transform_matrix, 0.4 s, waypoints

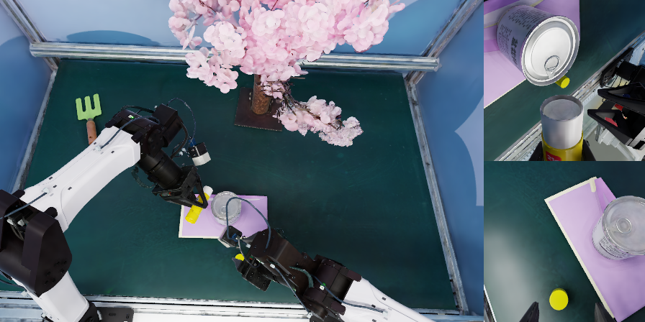R 157 -43 108, 32 57 -76, 88 -47 2, 44. L 252 59 142, -38 -59 -71, -12 -73 67, 24. Camera 41 -32 843, 42 0 -91, 4 -100 2
right matrix: 0.341 0.883 0.321 0.157 0.678 -0.468 0.566 -0.043 0.651 0.025 -0.759 0.108; gripper: 0.044
left matrix: 0.918 -0.125 -0.376 0.252 -0.341 -0.731 -0.591 0.059 -0.201 0.671 -0.714 0.142; gripper: 0.024

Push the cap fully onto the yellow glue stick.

right matrix: 0.343 0.873 0.347 0.151 0.639 -0.488 0.595 -0.045 0.688 0.018 -0.725 0.084
left matrix: 0.788 -0.499 -0.359 0.258 -0.604 -0.516 -0.608 0.057 0.119 0.696 -0.708 0.141; gripper: 0.000
